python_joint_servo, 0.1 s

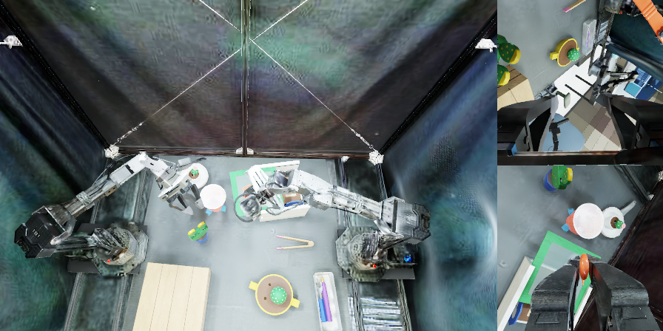R joints -15 -1 -12 4 69 -60, 112 -14 331, 8 56 -82, 69 56 45, 4. L joints 49 -20 27 -61 78 -20, 77 147 291, -48 -72 -50, 7 -61 79, 54. Camera -210 -10 1220, 43 -1 -90, 2 -100 2
right.servo_j([-0.266, -0.023, -0.212, 0.073, 1.196, -1.039])
right.gripper.move(0.004)
left.servo_j([0.859, -0.342, 0.480, -1.061, 1.365, -0.344])
left.gripper.move(0.054)

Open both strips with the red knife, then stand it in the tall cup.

right.servo_j([-0.357, -0.069, -0.146, 0.149, 1.217, -1.078])
right.gripper.move(0.000)
left.servo_j([0.874, -0.385, 0.563, -1.078, 1.343, -0.217])
left.gripper.move(0.062)
